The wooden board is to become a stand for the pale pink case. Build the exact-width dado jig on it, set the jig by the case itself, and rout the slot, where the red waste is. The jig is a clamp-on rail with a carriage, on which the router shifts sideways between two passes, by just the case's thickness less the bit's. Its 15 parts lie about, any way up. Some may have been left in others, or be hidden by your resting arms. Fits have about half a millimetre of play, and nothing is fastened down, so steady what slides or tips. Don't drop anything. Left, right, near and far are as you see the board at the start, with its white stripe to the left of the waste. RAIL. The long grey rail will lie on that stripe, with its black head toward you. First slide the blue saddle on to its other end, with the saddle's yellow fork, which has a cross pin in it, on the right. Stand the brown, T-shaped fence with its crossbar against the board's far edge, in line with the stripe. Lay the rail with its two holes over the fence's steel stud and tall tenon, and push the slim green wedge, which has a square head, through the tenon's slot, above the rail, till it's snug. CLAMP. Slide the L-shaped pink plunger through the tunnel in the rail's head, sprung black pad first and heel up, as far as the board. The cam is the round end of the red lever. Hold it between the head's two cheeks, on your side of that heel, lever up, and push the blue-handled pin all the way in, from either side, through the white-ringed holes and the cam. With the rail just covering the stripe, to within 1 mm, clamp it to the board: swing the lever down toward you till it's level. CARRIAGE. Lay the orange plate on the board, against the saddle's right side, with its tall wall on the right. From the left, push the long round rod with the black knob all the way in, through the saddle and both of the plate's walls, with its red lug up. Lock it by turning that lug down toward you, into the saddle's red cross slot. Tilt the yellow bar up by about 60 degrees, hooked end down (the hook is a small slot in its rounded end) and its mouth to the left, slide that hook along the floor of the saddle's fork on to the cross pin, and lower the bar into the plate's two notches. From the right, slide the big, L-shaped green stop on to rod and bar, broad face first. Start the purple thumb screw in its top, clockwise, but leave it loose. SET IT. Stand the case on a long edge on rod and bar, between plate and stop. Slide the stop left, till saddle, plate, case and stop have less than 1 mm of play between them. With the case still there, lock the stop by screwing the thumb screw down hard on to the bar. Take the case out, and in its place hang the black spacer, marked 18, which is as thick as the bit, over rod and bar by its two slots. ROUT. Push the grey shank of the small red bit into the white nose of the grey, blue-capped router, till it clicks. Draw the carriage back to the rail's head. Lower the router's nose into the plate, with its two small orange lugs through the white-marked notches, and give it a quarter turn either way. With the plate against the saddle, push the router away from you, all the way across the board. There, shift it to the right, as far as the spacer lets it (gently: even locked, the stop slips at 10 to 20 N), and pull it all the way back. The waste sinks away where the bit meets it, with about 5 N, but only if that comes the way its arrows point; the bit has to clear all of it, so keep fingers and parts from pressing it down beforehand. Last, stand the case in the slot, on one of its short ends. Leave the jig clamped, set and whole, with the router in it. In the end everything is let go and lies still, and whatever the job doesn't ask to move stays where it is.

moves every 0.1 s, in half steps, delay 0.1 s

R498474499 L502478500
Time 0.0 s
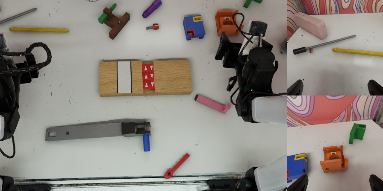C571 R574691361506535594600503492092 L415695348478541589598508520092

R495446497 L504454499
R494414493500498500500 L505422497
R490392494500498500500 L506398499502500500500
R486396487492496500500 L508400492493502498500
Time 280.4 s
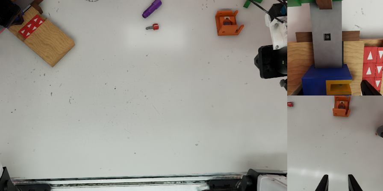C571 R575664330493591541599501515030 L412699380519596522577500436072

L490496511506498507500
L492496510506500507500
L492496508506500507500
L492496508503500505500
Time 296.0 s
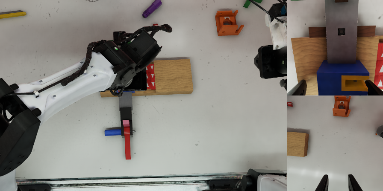C571 R575664330493591541599501515030 L491701329498597525600501506082

L508434508
L505426505
L505438503
L502452501
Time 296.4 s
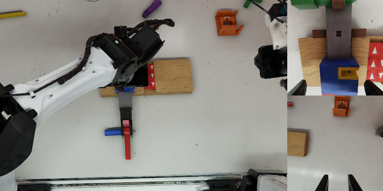C571 R575664330493591541599501515030 L492696330497597525600501506082

L502464500
L503466503505500495500
L505466505504500493500
L508468506506500492500
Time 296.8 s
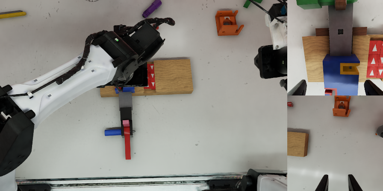C571 R575664330493591541599501515030 L491694329496597524600503506082

L508476506504500493500
L505488503
hold
L500506500
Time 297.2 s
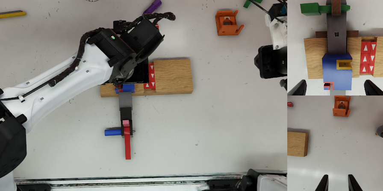C571 R575664330493591541599501515030 L492690330499596526600499506082

L500506500
L500506500
L500506500
L500504500
L500504500
L500504500
L500504500
L500504500
R475512506498482499540 L501492479501498504460
R448524513493464498540 L502480458502496508460
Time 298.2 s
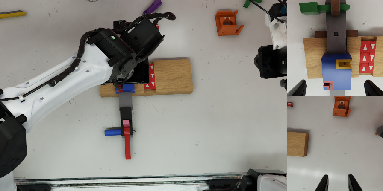C571 R575664330493591541599501515030 L492690330500597526600499506082

R419542522489442497540 L500478426508494515471
R402550528487430499523 L495476402513488521492
R385554536490416502514 L487486380527484524495
R372552542493406504500 L479496371538480528500
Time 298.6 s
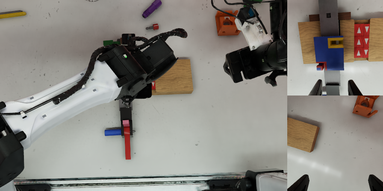C571 R563673332485595529591502540090 L497688318496595530600503504035

R361552546494398510500 L474510368551480524500
R356556544495394512500 L475514374563480515500
R354558542496392516500 L478520384572484501500
R350560537495390520500 L482522393579490487500
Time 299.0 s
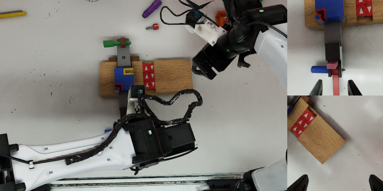C571 R542683339473596511561508579091 L497691292486586549599514504035

R349560533494390524500 L487546423572494476500
R352562526492392527500 L495568448563496470500
R365558513490400527500 L498556484544492477500
R379554501488408526500 L500532508529490483500
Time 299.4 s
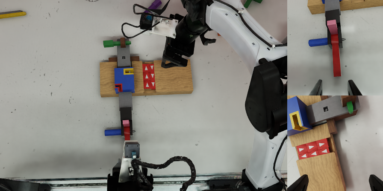C571 R518695349464593494512512599091 L496700274494569572600507502035

R424530484486436520500 L502500518519492485500
R466512471486462512500 L498492517515494492500
R497498462485482506500 L489496515512496499500
R501492469487490505500 L487496514509496504500
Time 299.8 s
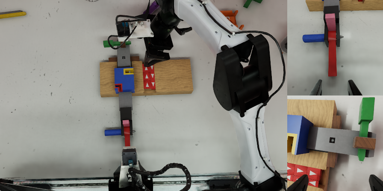C571 R505701350461590481481512597091 L497703274497565576600498506035

R501494477489494505500 L486498512508498506500
R500494482491496504500 L488500509506498507500
R498496484492498502500 L487502505504500507500
R500498490494498501500 L488504503502500508500
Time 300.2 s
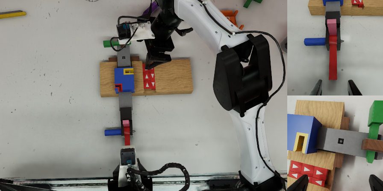C571 R505700348461589477477515596091 L497702275497562579600497507035

R501500496 L492504502
hold
R500506498
R500508500
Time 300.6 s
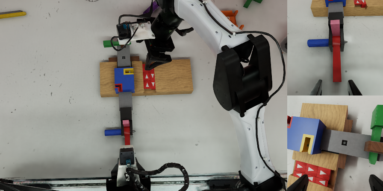C571 R505699347460588475476516596091 L496702276495561579600500507035

R500508500
R502506501
R500504500
hold
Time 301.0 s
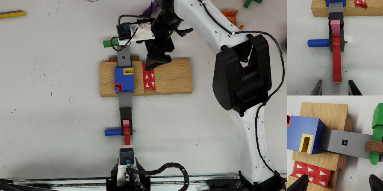C571 R505700347460588475476517596091 L495702276495561579600500507035

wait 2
L502508510
L501516520502498500500
L501516520
L501522520
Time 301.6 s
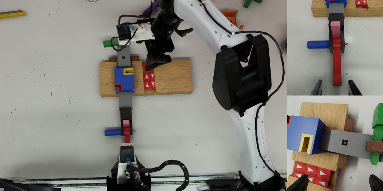C571 R505700347460588474476517596091 L495703278493561579600500508035

L502520518
L504518517
L504516517
L506514517
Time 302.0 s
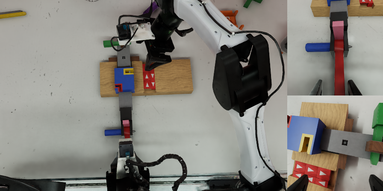C571 R505700347460588474476517596091 L495706281492561579600501509035

L506514517
L506514517
L506514515
L507510511
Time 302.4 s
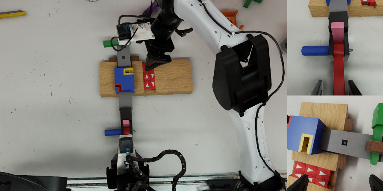C571 R505700347460588475476517596091 L495708283492561579600501509035

L505506505
L505502503
L502502501
hold
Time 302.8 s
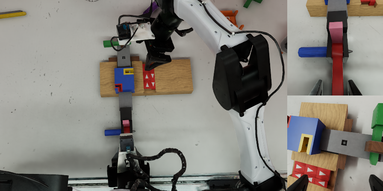C571 R505700347460588475476517596091 L495708284493561579600500509035

hold
hold
L504500501501500498466
L502500500501500498466
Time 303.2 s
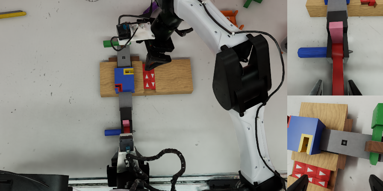C571 R505700347460588475476517596091 L495709284494561579600500508024

L502500500501500498487
L500500500500500500488
L500500500500500500488
L500500500500500500488
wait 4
L500496498492500500490
L500492498483500498490
L500488498473500498490
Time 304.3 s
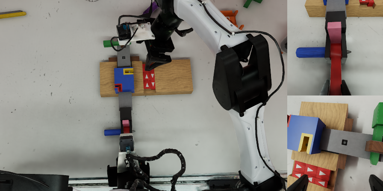C571 R505700347460588475476517596091 L495709284494561579600499508013

L500484498462500497490
L500482498454500497490
L500480498450500496490
L500478498446500497490
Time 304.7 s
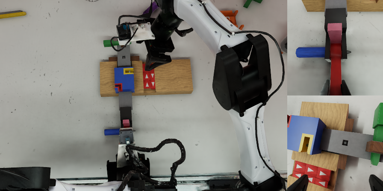C571 R505700347460588475476517596091 L495707284495572570600499508013

L500476498444500497490
L500476498441500496490
L500476498443500495490
L500476498443500495490
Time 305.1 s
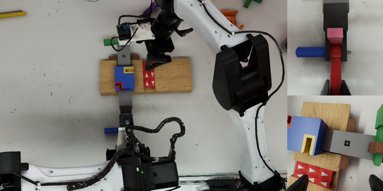C571 R505700347460588475476517596091 L495705285496587550600501508013

L500476498443500495490
L500478498443500495490
L498478500445500493490
L499478502445500493490
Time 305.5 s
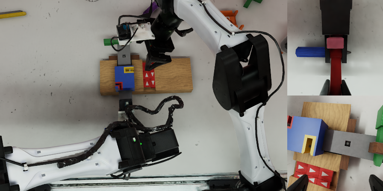C571 R505700347460588475476517596091 L495702286497597525600501508013

L499478502445500495490
L501480504446500497490
L499480504448500496490
L499482506449500494490
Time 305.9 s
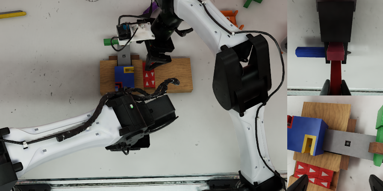C571 R505700347460588475476517596091 L495700288498600499600502507013

L499482506451498493490
L501486504462498495490
L501486504462498497490
L499486506460498497490
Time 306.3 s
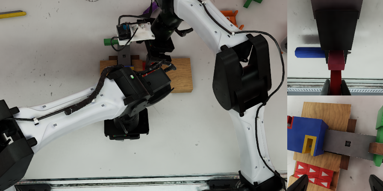C571 R505700347460588475476517596091 L495698289500597477600502507013

L499486504464498496490
L500488500476498496490
L501490498487498497490
L501492496491498498490
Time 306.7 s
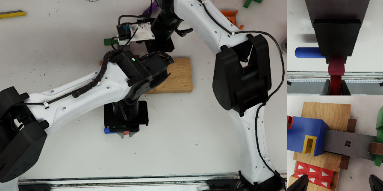C571 R505700347460588475476517596091 L495697291501593464600502507013

L501492496491498498490
L501492496493498498490
L501492496494498499490
L501494496
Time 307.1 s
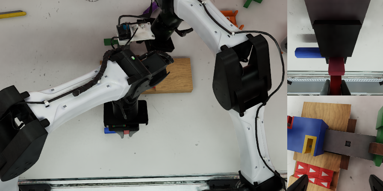C571 R505700347460588475476517596091 L495697291501593463600502507013

L501494498
L501494498
L501494496
L501494498
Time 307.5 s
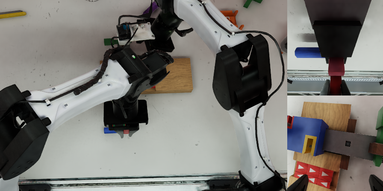C571 R505700347460588475476517596091 L495697291500592462600502507013

L501494498
L501496498
L501496498
L501496498
L501496498
L501496498
L501496498
L501498498
L501498498
L501498498
hold
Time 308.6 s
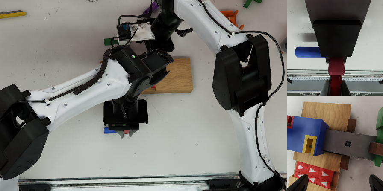C571 R505700347460588475476517596091 L495697291501592461600502507013

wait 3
L505500497
L509500496
L509500496
L506502499
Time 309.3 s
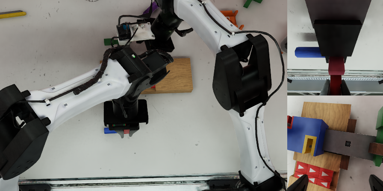C571 R505700347460588475476517596091 L495697291501592461600502508013

L504504499
L504504499
L504504499
L504504499
L504504499
L504504499
L502504500
L502504500
L502504500
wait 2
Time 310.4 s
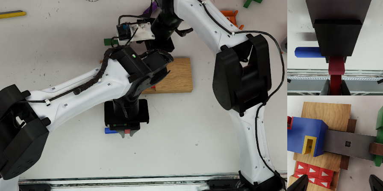C571 R505700347460588475476517596091 L496697291501592461600502508013

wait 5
L500502498508502500490
L499504496515502501490
L498504492525500500490
L498504490531500501490
L497506488537498499490
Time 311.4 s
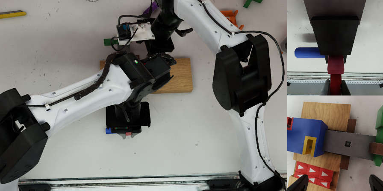C571 R505700347460588475476517596091 L496697290500594466600502507013

L497508488539496501490
L495510489543496500490
L496510491543496500490
L497506497531496499490
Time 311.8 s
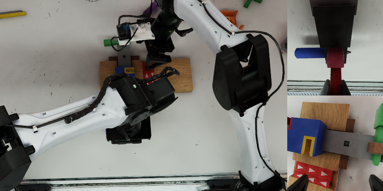C571 R505700347460588475476517596091 L496699288499599488600502506013

L498506499533496498490
L496508499537496499490
L496506501531496499490
L496508501533496498490
